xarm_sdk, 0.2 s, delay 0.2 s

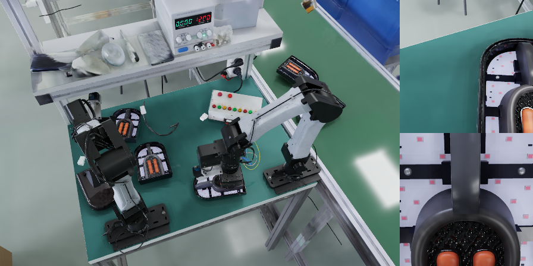R 29 -41 53, 1 -1 -100, 97 -22 1, 60. L 378 307 89, 68 -24 -69, -33 -94 0, 79. Camera -425 224 1031, 55 -20 -81, -34 -94 0
right.set_servo_cartesian([29.4, -40.9, 52.7, 179.5, 0.4, 77.0])
right.set_gripper_position(537)
left.set_servo_cartesian([377.8, 306.6, 88.6, 179.6, -46.6, -19.2])
left.set_gripper_position(712)

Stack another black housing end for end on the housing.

right.set_servo_cartesian([28.8, -35.2, 52.7, 180.0, -0.6, 78.0])
right.set_gripper_position(712)
left.set_servo_cartesian([378.0, 306.7, 88.8, 179.7, -46.6, -19.2])
left.set_gripper_position(709)
